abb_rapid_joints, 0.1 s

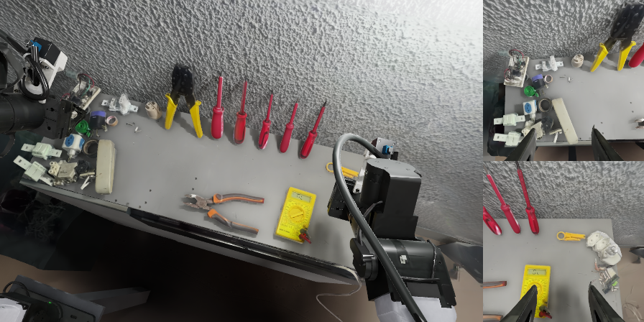R joints 14 94 81 -39 8 9, 432 -225 201, 63 2 -78, 5 -100 1, 49. L joints 3 90 94 -61 -1 5, 391 334 264, 56 5 -83, -1 -100 -6, 52. Camera 216 -70 750, 34 11 -93, 31 -95 0
T_ROB_R: MoveAbsJ [13.7,94.0,81.1,-39.2,8.2,8.5], vmax, fine, tool0;
T_ROB_R: g_MoveTo 49.2;
T_ROB_L: MoveAbsJ [2.6,89.6,94.0,-61.0,-1.0,4.7], vmax, fine, tool0;
T_ROB_L: g_MoveTo 51.8;

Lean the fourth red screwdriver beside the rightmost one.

T_ROB_R: MoveAbsJ [9.6,91.1,85.9,-44.6,5.8,4.2], vmax, fine, tool0;
T_ROB_R: g_MoveTo 50.4;
T_ROB_L: g_MoveTo 53.1;
